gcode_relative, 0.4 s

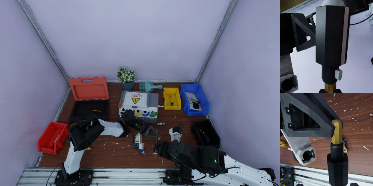R 93 -165 206, 48 51 -72, -8 -79 -61, 49. L 163 -157 181, -53 -85 5, 30 -24 -93, 10. Camera -117 -69 877, 64 1 -77, 0 -100 -1

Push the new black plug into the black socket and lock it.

T1 G91 G1 X10.7 Y-0.5 Z5.2 A4.1 B1.5 C-5.2 S54.8
T2 G91 G1 X19.1 Y15.4 Z1.2 A0.9 B2.5 C0.8 S0.0
